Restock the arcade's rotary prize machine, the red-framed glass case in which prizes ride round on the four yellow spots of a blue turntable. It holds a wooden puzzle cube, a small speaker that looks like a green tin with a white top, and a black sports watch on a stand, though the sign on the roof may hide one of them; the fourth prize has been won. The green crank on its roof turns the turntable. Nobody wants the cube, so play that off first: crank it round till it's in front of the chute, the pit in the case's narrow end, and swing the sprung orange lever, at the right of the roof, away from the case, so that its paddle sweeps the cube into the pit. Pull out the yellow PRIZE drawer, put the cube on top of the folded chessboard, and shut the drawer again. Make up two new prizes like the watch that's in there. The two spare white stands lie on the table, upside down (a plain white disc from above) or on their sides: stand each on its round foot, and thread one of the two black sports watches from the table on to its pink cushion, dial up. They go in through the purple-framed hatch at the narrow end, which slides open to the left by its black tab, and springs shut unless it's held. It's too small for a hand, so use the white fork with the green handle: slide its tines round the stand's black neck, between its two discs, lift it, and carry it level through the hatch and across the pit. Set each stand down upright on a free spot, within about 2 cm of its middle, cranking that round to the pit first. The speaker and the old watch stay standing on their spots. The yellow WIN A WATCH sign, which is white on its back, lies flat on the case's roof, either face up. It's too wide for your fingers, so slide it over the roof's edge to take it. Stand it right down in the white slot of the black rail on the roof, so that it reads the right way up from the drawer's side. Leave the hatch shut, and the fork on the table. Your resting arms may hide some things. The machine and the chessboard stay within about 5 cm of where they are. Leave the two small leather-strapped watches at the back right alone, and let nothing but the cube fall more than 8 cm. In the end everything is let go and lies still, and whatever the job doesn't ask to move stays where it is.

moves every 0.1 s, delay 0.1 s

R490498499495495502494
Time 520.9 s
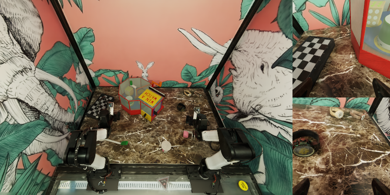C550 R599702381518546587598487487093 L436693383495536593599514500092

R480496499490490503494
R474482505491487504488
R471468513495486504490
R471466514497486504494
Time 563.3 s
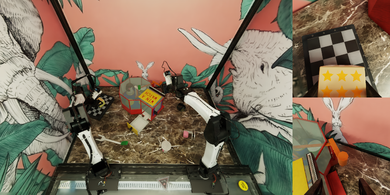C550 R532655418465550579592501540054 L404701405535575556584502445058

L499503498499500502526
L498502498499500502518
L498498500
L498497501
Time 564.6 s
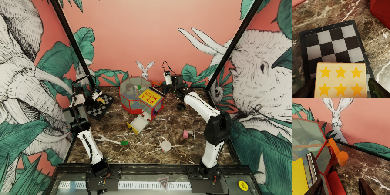C550 R532655418465550579592501540054 L403702404534576555584502445079

L499497501
L499497501
L500497501
L500498501
L500498501
hold
L497490492499501499500
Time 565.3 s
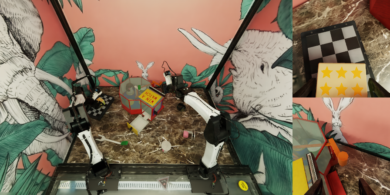C550 R532655418465550579592501540054 L403702405534576555584503445079

L494481482
L491472478500501500500
L488464476503500502500
L503471473503500502482
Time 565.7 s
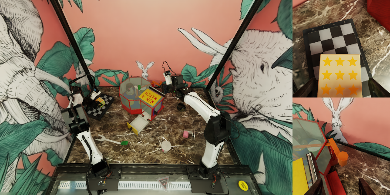C550 R532655418465550579592501540054 L400693400532576556584505446075

L521484469501501501482
L530499468498502499490
L532507471498502500489
L533510475499501500489
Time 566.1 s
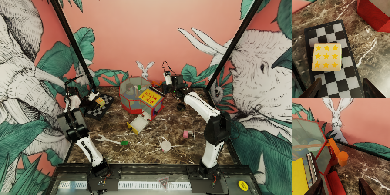C550 R532655418465550579592501540054 L406690390533577556583505445057

L535511473499501501494
L523506483
L521506484500498501491
L522509482499497501491
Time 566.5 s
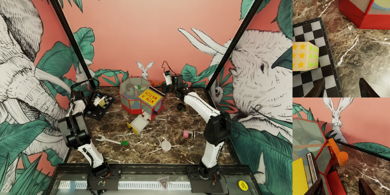C550 R532655418465550579592501540054 L416691382534577555581506442048

L531514473497498500495
L523510481
L522510483499497500492
L523512482499497501492
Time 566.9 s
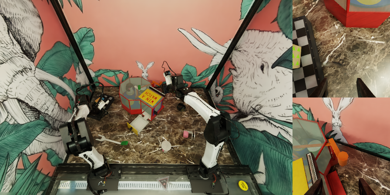C550 R532655418465550579592501540054 L425693375534578553581505441040

L530516474498497500500
L523512481498497500500
L521511483499496500493
L522513482499495501493
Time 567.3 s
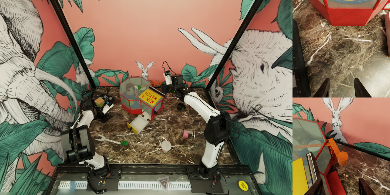C550 R532655418465550579592501540054 L434695368534578552581505441033

L530517475498496500500
L521513482498496500500
L519512484498495500500
L521514483498495501500
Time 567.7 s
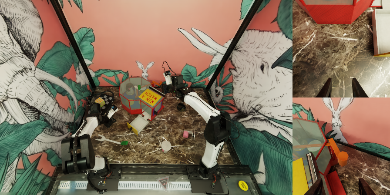C550 R532655418465550579592501540054 L442697361534579552581504441030

L529518475498495501500
L521514482498495500500
L518513484499494500500
L520514484499494500500
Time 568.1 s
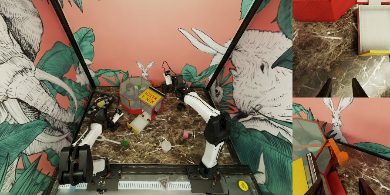C550 R532655418465550579592501540054 L453701353534579551580504441030

L527518477498495500500
L520514482499495500500
L519512486500495500500
L522512486500496500500
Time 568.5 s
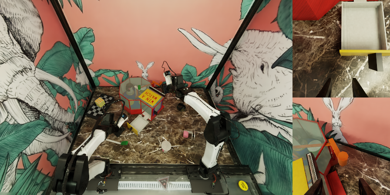C550 R532655418465550579592501540054 L462703346535580550579504439030

L528513482500498500500
L525513490500498499500
L519513502501496499500
L518508518503495498500
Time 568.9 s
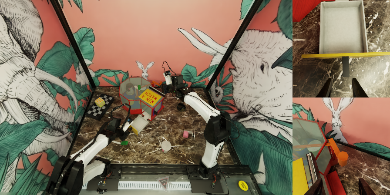C550 R532655418465550579592501540054 L471705341537579548577503436030

L520506528505495497500
L522500535510495493500
L525491543517495489500
L527485546521496485500
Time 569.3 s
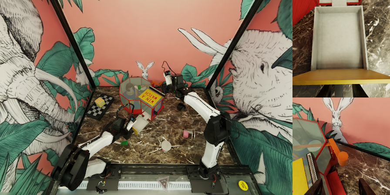C550 R532655418465550579592501540054 L478708349540575552578503437030

L530484547523497483500
L530485545524497482500
L532484542524498481500
L532483540524498481500
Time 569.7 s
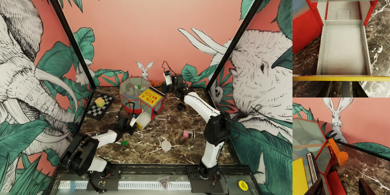C550 R532655418465550579592501540054 L485707359547562563579503438030

L531481539524499480500
L529487535521499481500
L527492532519499483500
L524493528515499486500
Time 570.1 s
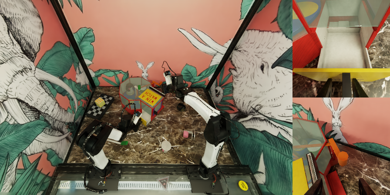C550 R532655418465550579592501540054 L493711369554546571579502439030

L522491526513499488500
L518486522511499490500
L514486518508498492500
L512487515506498494500
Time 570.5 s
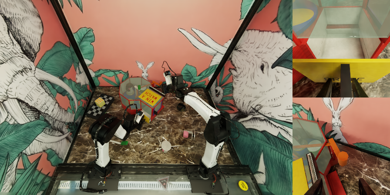C550 R532655418465550579592501540054 L498711374557538573579501438030

L511490514505498495500
L510494513504498496500
L509497512503498497500
L506498509503498497500
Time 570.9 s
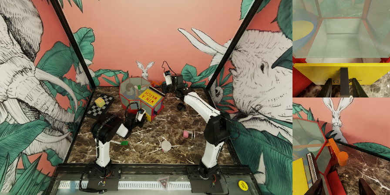C550 R532655418465550579592501540054 L501708378558535574579501438030

L504499506502498498500
L503499505502498498500
L503498505502498498500
L496498494501499498500
L488498483499500499500
L479499472495500501500
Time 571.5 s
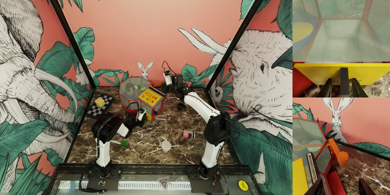C550 R532655418465550579592501540054 L501708377557535574579501438030

L471499463491500502500
L477498471492500502500
L471489476490499502500
L466483475488498503500
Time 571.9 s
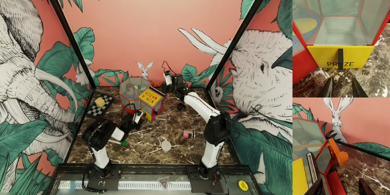C550 R532655418465550579592501540054 L495704369558539572578499438030

L457468474488497503494
L455460473488497502494
L454465476487496503493
L456468481486494504500
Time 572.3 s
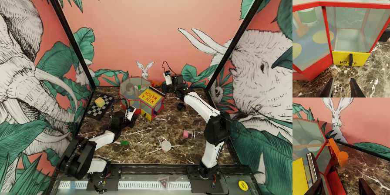C550 R532655418465550579592501540054 L481683365553538575582497443023

L465468498484492505491
L474467511482490505492
L490479522482491504490
L499494526482490504493
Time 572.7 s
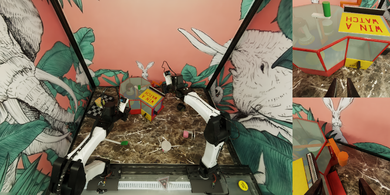C550 R532655418465550579592501540054 L473662373545545577587495452009

L504508527481490504500
L504512521484491504500
L508508523486491503493
L511508526487491503494
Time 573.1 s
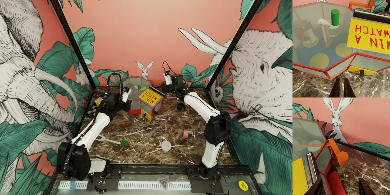C550 R532655418465550579592501540054 L475662380539555573590492457000

L517508533487491503500
L510511523489493502500
L510512522490493502500
L511511524490492503500
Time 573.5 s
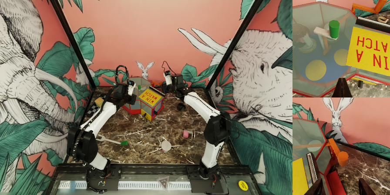C550 R532655418465550579592501540054 L482661391535563569592490463000

L517508530491493503500
L515510526492494502500
L510512519493494502500
L506511515494495502500
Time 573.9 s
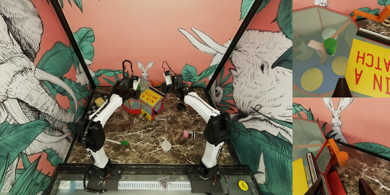C550 R532655418465550579592501540054 L488661399533566568593489465000

L506509514496496501500
L505509512496496501500
L504510510496496501500
L504510509497497501500
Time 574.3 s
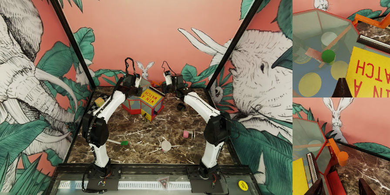C550 R532655418465550579592501540054 L491660404532567567594489467000

L504510508497497501500
L503511508497497501500
L503510509497497501500
L502511507497498501500
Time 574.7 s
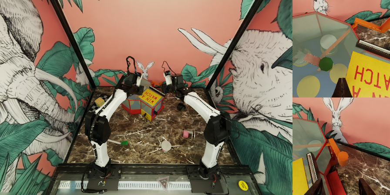C550 R532655418465550579592501540054 L492659406531567568594488468000

L501511505497498502500
L500512503497498502500
L500512502498498501500
L499512502498498501500
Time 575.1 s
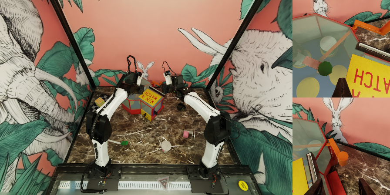C550 R532655418465550579592501540054 L493659406531567567594488468000

L499512502498498501500
L499512502498498501500
L499512502498498501500
L500511501
L500509501
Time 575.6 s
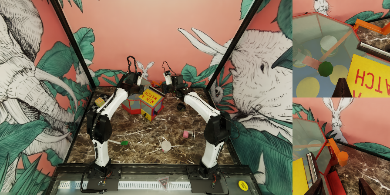C550 R532655418465550579592501540054 L492661407530568567595489470000

L500505500
hold
hold
L500498501
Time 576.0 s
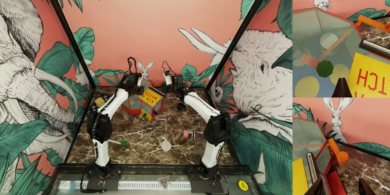C550 R532655418465550579592501540054 L492662407529569567595489470000

hold
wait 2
L501506502
L502513503501501500500
L501517503
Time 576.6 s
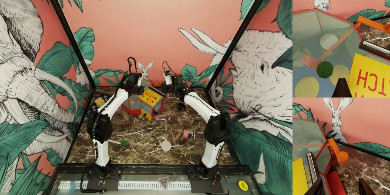C550 R532655418465550579592501540054 L493663407529568567595489470000

L501517502
L501510502
L501508502501501500500
L500508499
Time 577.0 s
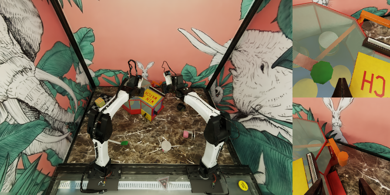C550 R532655418465550579592501540054 L493667408530567568595488470000

L499508497
L503508493497500501500
L507508489497499501500
L511508485497500501500
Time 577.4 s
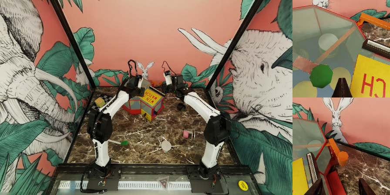C550 R532655418465550579592501540054 L494667409529566570595489470000

L513508481496500501500
L513508478495500501500
L513508476495500502500
L513509475494501502500
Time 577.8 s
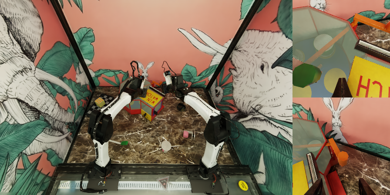C550 R532655418465550579592501540054 L499667406529565571595490471000

L512509475494501502500
L511509475494501501500
L511509474494500501500
L512509473494501502500
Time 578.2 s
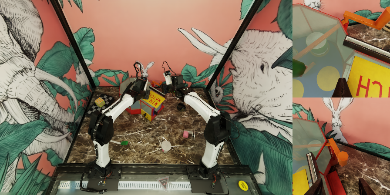C550 R532655418465550579592501540054 L503667403529564571595489471000

L514509473494502502500
L508509478493502502500
L502509482493501502500
L497509486493501502500
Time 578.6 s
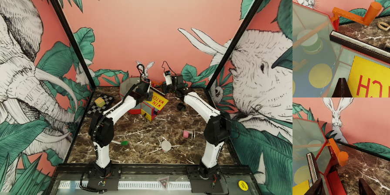C550 R532655418465550579592501540054 L507667400530564571595489470000

L496509486494501502500
L490501482492502503500
L485494478491502504500
L483482481493502503500
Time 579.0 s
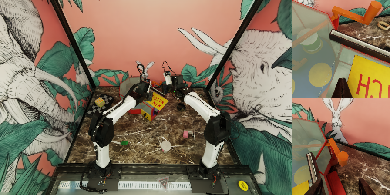C550 R532655418465550579592501540054 L506667397529567568595489470000

L483469488496501501500
L488469493
L490471497
L492478498503500499500
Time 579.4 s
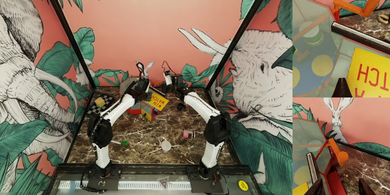C550 R532655418465550579592501540054 L504664394528571565595489470000

L494481499503501499500
L495480500504501499500
L495479501504501498500
L496480501504500498500
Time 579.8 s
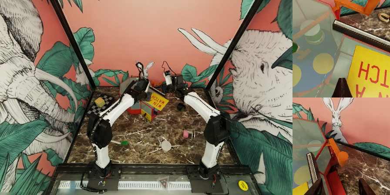C550 R532655418465550579592501540054 L503663394529571564595489470000

L497483502504500499500
L499491501
hold
L501504501
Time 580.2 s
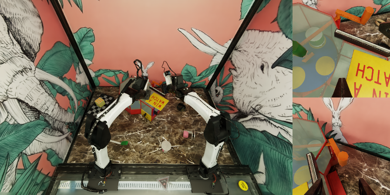C550 R532655418465550579592501540054 L503658394530568567595489469000

L501504500
L501504500
L501504500
L501504500
L501504500
L501504500
L501504500
L501504501
L501500493505500506514
L502495485511501512506
L505493472515503516505
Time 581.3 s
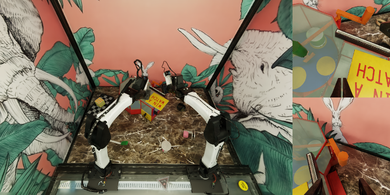C550 R532655418465550579592501540054 L502660393526569568595494469008

L511483463518505516500
L507476473517503511500
L506475477519503511500
L506481476519503513500
